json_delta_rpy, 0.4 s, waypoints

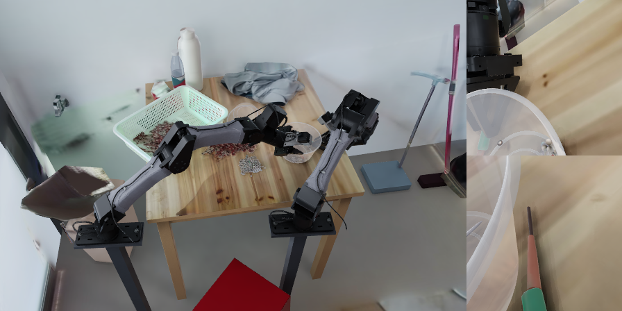R 366 -437 16, 43 73 -52, 78 -59 -19, 31. L 253 -342 105, 8 -83 -55, -86 23 -46, 34. Camera -654 -44 1064, 68 -4 -73, -6 -100 0

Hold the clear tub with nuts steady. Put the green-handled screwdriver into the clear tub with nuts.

{"left": {"position": {"x": -0.7, "y": 3.9, "z": -19.8}, "rotation": {"roll": 2.8, "pitch": 1.7, "yaw": 0.6}}}
